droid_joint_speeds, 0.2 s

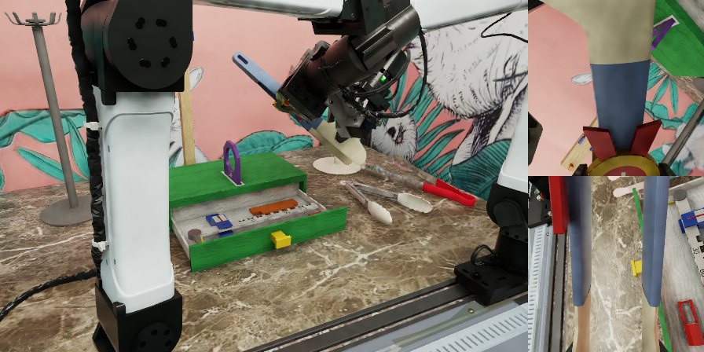R joints 20 88 75 -70 -47 -53, 228 -90 214, -18 72 -67, 93 -10 -35, 39. L joints -76 96 92 -62 -63 74, 237 -4 289, 90 5 -44, -33 73 -60, 43. Camera -320 291 410, 84 -37 -38, -40 -91 0

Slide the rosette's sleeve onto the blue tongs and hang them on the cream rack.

[-0.01, 0.01, 0.02, -0.05, 0.04, 0.01, 1.00, 0.03, -0.08, -0.03, -0.04, -0.12, -0.01, 1.00]
